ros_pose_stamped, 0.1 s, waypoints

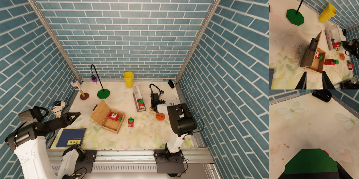R 436 -309 54, 69 -44 -58, -53 -85 1, 68. L 186 284 270, 70 -42 -57, -1 -81 58, 26. Camera -58 -60 801, 64 -1 -77, -1 -100 1
right_pose: {position: {x: 0.4359, y: -0.3092, z: 0.0539}, orientation: {x: 0.855, y: -0.244, z: 0.438, w: 0.132}}
right_gripper: {position: 0.0682}
left_pose: {position: {x: 0.1857, y: 0.2837, z: 0.2703}, orientation: {x: 0.880, y: 0.111, z: 0.363, w: 0.285}}
left_gripper: {position: 0.0264}

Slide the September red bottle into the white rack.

right_pose: {position: {x: 0.4391, y: -0.3091, z: 0.0554}, orientation: {x: 0.855, y: -0.238, z: 0.442, w: 0.128}}
left_pose: {position: {x: 0.1859, y: 0.2833, z: 0.2707}, orientation: {x: 0.881, y: 0.111, z: 0.364, w: 0.283}}
left_gripper: {position: 0.0262}
